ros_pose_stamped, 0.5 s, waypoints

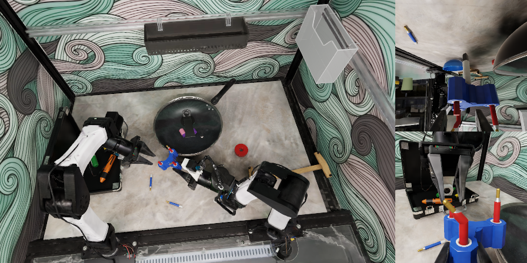R 231 33 153, 52 85 -4, 85 -51 9, 24. L 268 133 162, -20 -74 -64, 96 -29 3, 28. Camera -116 -31 968, 52 -2 -86, -9 -100 -3
right_pose: {position: {x: 0.2309, y: 0.0328, z: 0.1535}, orientation: {x: -0.611, y: -0.383, z: -0.619, w: 0.311}}
right_gripper: {position: 0.0238}
left_pose: {position: {x: 0.2677, y: 0.1329, z: 0.1622}, orientation: {x: 0.731, y: 0.535, z: -0.331, w: 0.263}}
left_gripper: {position: 0.0282}

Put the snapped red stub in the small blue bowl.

right_pose: {position: {x: 0.2273, y: 0.0311, z: 0.1528}, orientation: {x: -0.603, y: -0.387, z: -0.622, w: 0.315}}
right_gripper: {position: 0.0000}
left_pose: {position: {x: 0.2580, y: 0.1238, z: 0.1769}, orientation: {x: 0.719, y: 0.533, z: -0.353, w: 0.272}}
left_gripper: {position: 0.0285}
